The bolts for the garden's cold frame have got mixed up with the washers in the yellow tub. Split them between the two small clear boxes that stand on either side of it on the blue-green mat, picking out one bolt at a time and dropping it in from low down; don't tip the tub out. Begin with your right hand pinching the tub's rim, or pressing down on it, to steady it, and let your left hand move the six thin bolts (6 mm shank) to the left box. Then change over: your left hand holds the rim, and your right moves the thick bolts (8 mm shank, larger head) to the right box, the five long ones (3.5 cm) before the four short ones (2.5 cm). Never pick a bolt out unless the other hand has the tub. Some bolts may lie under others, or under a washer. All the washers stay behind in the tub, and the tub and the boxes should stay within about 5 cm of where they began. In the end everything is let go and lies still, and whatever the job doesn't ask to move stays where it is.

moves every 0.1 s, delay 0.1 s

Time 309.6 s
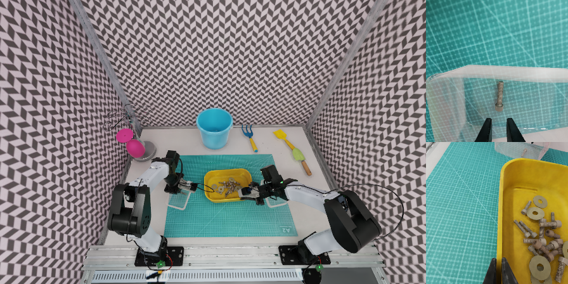C551 R529706327421561499486483598007 L454713340512599496478499403016

L500506497
L500486497
L500466497
L509446500
L518433503499498499500
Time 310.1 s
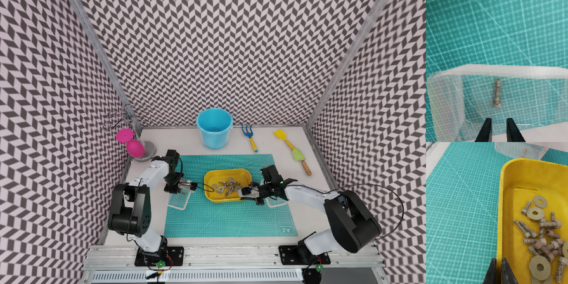C551 R529706327421561499486483598007 L454709341511599495478498403016

L530449501498497500500
L539470496496496500500
L542488494494496501500
L529497496494495501500
L529500503495494501500
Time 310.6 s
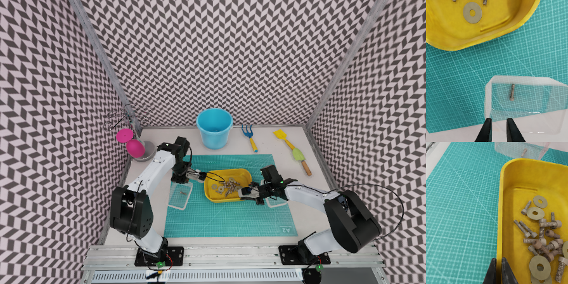C551 R529706327421561499486483598007 L467693344513599498477501403016

L532500507497494501500
L542499510498495501500
L533500508498496501500
L532501508498495501500
L533501509498494501500
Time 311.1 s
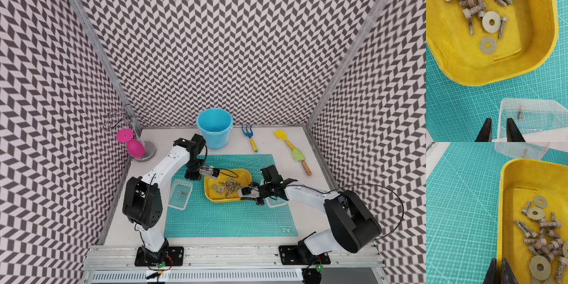C551 R529706327421561499486483598007 L480693347513599496479498402016

L541501511499495501500
L533502507499496501500
L531506507499496502500
L532510508499495502500
L540513511499496502500
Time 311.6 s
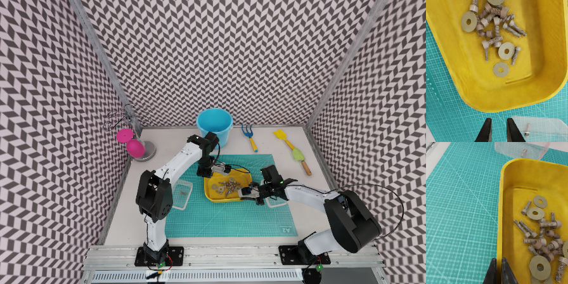C551 R529706327421561499486483598007 L494693351514599495482498402016

L530511508499496502500
L519520506500496502500
L509525504500496502500
L509530505501497502500
L510533504500498502500
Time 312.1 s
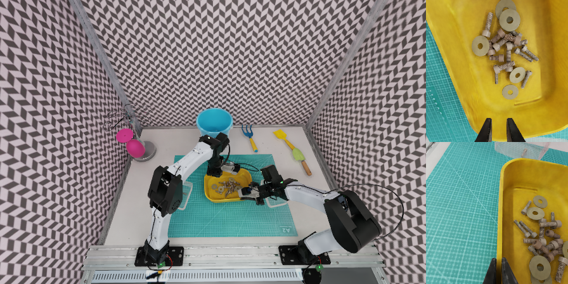C551 R529706327421561499486483598007 L503698354514599495485497401016

L509528504
L507524504
L504520503
L503520502
L503520501
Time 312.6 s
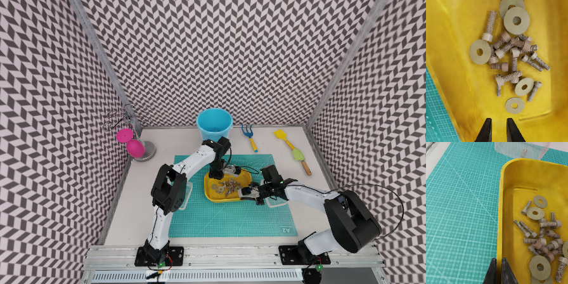C551 R529706327421561499486483598007 L505705354514599494485496401016

L503519501
L502519501
L502519501
L502517501
L502514500
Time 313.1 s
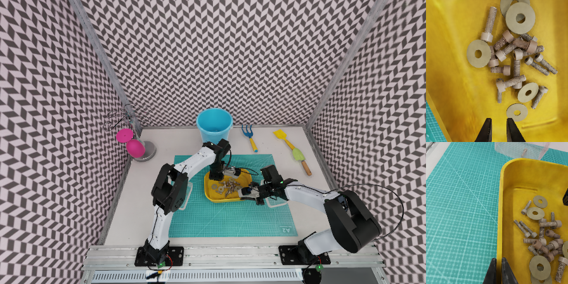C551 R529706327421561499486483598007 L505709354514599495485497401016

L501511500
L501510500
L501510499
L501510499
L501510499
L501510499
L501510499
L501510499
L501510499
L501510499
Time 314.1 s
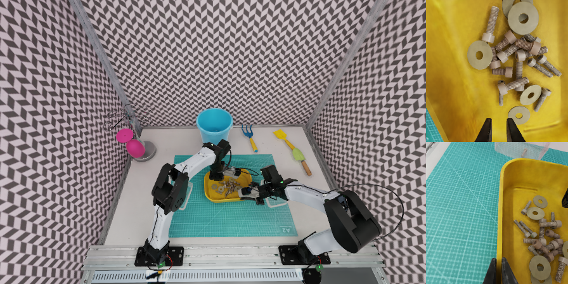C551 R529706327421561499486483598007 L505710355514599495485497401016

L500508499
L499505499
L499502500
hold
hold
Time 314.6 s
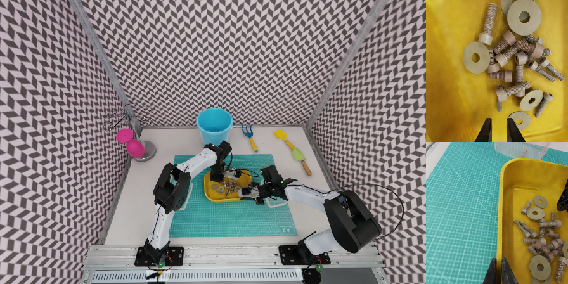C551 R529706327421561499486483598007 L506712354513599495486496401016

hold
L500502500
L500504499
L500506499
L501507499
L501511500
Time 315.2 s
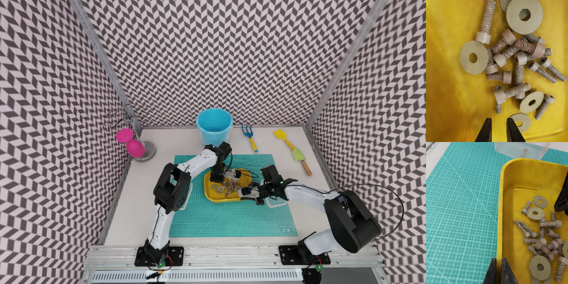C551 R529706327421561499486483598007 L505713354512599495486496401016

L501515501
L500517501
L501516502
L502511503
L502508503
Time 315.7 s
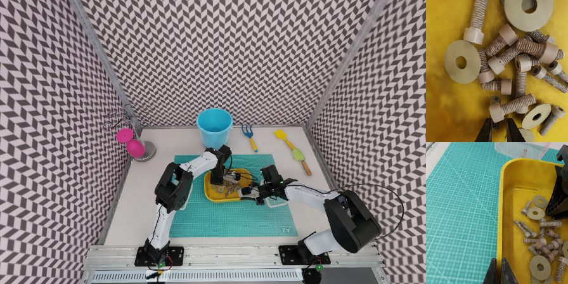C551 R529706327421561499486483598007 L505719353512599494486495401016

L501507502
L501508502
L501507502501500500495
L501507502501500500495
L501507501500500500494
L501507500500500500495
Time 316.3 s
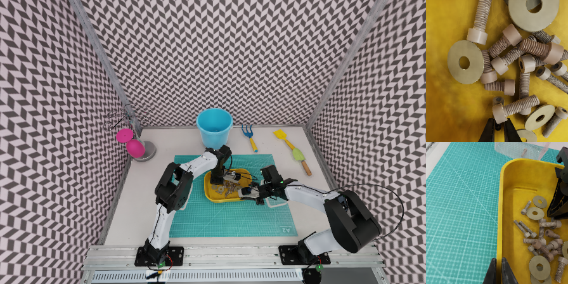C551 R528706327421561499486483598007 L505719354512599495486497401010

L500507499499500500495
L500507497499500500495
L500507497
L500507497
L500507497499500500506
L500499497
L500490497
L500472497
L501454498
